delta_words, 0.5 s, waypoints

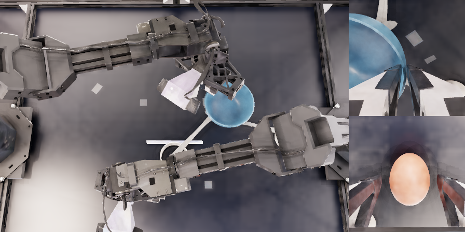R -102 784 46, 1 100 0, -99 1 13, 59. L 76 704 267, 10 99 -9, -79 13 60, 5. Camera 810, -1 96 28, 100 1 0

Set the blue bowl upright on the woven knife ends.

R open 1 L left 1 up 1 near 2 tipright 1 close 5
